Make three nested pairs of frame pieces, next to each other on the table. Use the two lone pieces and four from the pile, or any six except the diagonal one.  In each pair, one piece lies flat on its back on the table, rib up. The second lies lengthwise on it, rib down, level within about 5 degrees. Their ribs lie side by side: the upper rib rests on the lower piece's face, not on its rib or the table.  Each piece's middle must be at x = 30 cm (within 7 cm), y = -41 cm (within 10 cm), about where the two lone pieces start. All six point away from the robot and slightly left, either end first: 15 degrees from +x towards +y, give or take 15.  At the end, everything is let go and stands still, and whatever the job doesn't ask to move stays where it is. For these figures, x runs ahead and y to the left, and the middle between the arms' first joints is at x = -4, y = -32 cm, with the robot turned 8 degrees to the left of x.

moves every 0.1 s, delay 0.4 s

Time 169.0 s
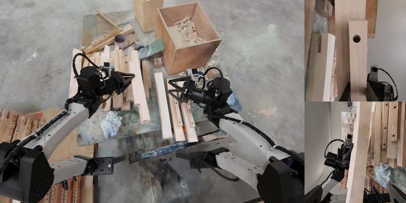C569 R521625316407510535513599504093 L484630331580524555521403512018

R484513497496497505500 L513450496517502485490
R486515498495498503500 L512450495517502487490
R490516498495499502500 L510454493515503489490
R490517499495499501500 L508457492514503491490
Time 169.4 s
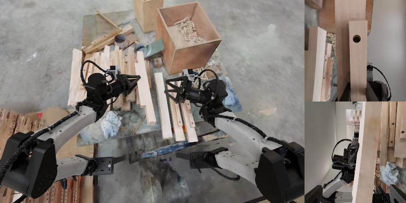C569 R517625315405504531505600502093 L490632330582514555510401510018

R489518500495499500500 L507459493513503492490
R487520500494498500500 L507460493513503492490
R489518500495498500500 L507461492513504493490
R492516500496499500500 L507461492513504493490
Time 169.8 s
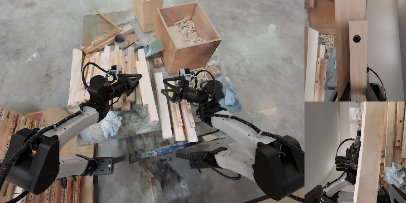C569 R514623315405500530501600503093 L492629330582507556504400507018

R494514500496499500500 L507461492513504493490
R494513499497498499500 L507461492513504493490
R494514498496498499500 L507462492513504493490
R494514498496498499500 L507462492513504494490
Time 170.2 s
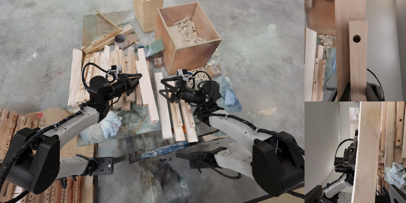C569 R512625316405500530500600501093 L492629331582507557503400507018

R494514498496498499500 L507462491512504494490
R494514498496498499500 L507462491512504494490
R494514498496498499500 L507462491512504494490
R495513499497498499500 L507462491512504494490
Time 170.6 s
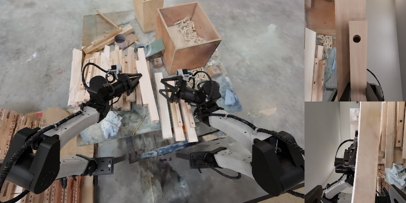C569 R512625316405500530500600501093 L492629331582506557503400506018

R497510499 L507462491512504494490
R499505499 L507462491512504494490
R500502498 L506463492512504494490
R500502498 L503465494512503495490
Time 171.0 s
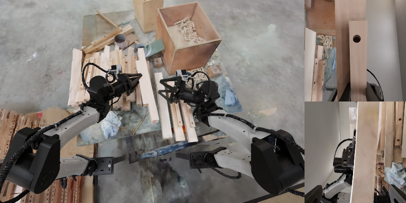C569 R511626315404501529501600500093 L492629331582506557503400506018

R500502498 L501468495510502495490
R500503498 L501472496509502496490
R500502498 L501473496508502497490
R500503498 L501474495508502497490
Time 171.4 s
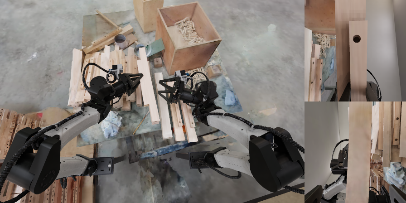C569 R511628316404502529501600499093 L494627330583503556501400504018

R500503498 L501475495508502497490
R500503498 L501475496508502497490
R500503498 L501474496508502497490
R500503498 L501474496508502497490
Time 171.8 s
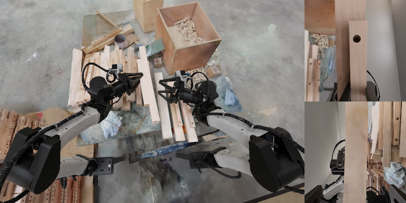C569 R511627316404501529501600499093 L494626330583502556500400503018

R500503498 L501474495508502497490
R500504498 L501474495508502497490
R500504498 L501475496508502497490
R500504498 L501475496508502497490
R498504500 L501474496508502497490
R496503501498499500500 L501475495508502497490
R490502506497498500500 L501475495508502497490
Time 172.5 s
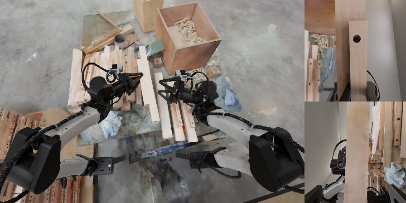C569 R511627316404501529501600499093 L494626330583502556500400503018

R486499510497497500500 L501475496508502497490
R480494515498497501500 L501475496508502497490
R477489517499497501500 L501475496508502497490
R476490514 L501475496508502497490
R478492513 L501475496508502497490
R482496511498501500460 L501476496507502497490
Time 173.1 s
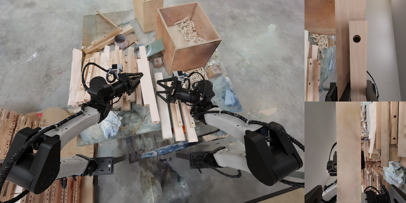C569 R507630318404503527502600495093 L494626330583502556500400503018

R486498510498502500460 L501479496506502498490
R491499509498502499460 L501485498504501498490
R494502507497502499460 L501487499504501499490
R496506506496501498460 L501487499504501499490
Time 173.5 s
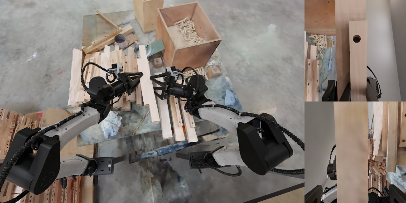C569 R500628320403501523500600496075 L494623330583499556499400500018

R497509505495501498461 L501487498504501498490
R497509506495501498461 L501487498504501498490
R497509506495501498461 L501487498504501499490
R497509505495501498490 L501488499504501499490
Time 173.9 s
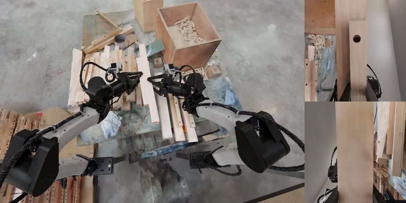C569 R498625321403499524499600499040 L493623329583499556499400499018

R497508505495501497490 L502490499503501499490
R497508505495502497490 L502492499502501499533
R497508505495501498490 L501495500501501499533
R497508505495501498490 L497499498500500500526
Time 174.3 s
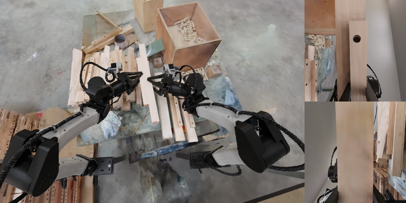C569 R498625321403499524499600499040 L493623329583499556499400499018

R498502505 L494507496
R499501504498501498490 L483508490
R501502504499501496490 L473509483498501502500
R506502505499502492490 L462510482498501504500
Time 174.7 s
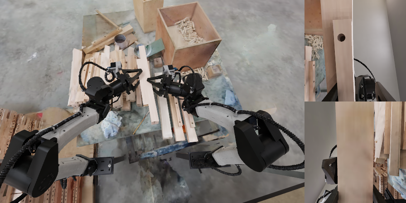C569 R498627321403501524500600496040 L493621329583497556498400498050

R513502506500503488490 L455511486498500505500
R516502508500505487490 L459510491498499505500
R520500506501505485490 L460517494497499507500
R520485503508503486490 L464537496491502510500
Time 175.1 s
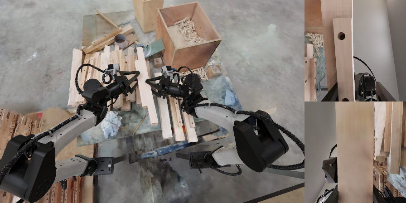C569 R496628319402502521502600497040 L488622325584498555498400499051

R520471500513500487490 L459551500486501512500
R519463501516499488490 L457555501483501512524
R518464501517499487490 L458552499483502511524
R519470499515499486490 L460549499483503510513
